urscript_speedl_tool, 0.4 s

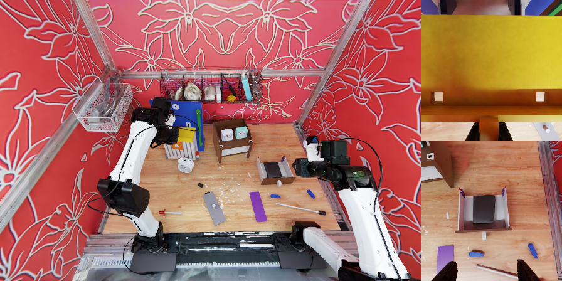R 368 594 384, -1 77 64, 100 0 1, 59. L -183 576 503, 7 93 37, 99 -3 -11, 14. Camera 862, -1 75 66, 100 1 0

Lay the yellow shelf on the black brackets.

speedl(in_tool([0.000, 0.000, 0.000, 0.00, 0.00, 0.00]), a=5) # right
rq_move(93) # right
speedl(in_tool([0.047, 0.001, 0.035, 0.00, 0.00, 0.00]), a=5) # left
rq_move(255) # left
